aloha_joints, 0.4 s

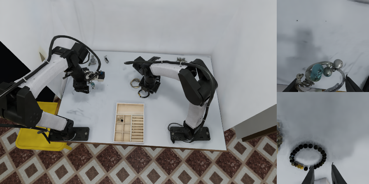R joints 41 104 66 -53 1 67, 234 -104 41, 0 -1 -100, -43 -90 1, 24. L joints -19 81 64 -71 6 65, 221 218 133, 0 -10 -99, -99 -12 1, 68. Camera -196 -45 872, 46 0 -89, 0 -100 0
[-0.328, 1.409, 1.110, -1.242, 0.104, 1.126, 0.74, 0.717, 1.811, 1.154, -0.932, 0.012, 1.174, 0.26]

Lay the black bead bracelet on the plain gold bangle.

[-0.328, 1.409, 1.110, -1.242, 0.104, 1.126, 0.68, 0.712, 1.833, 1.121, -0.882, 0.012, 1.170, 0.25]
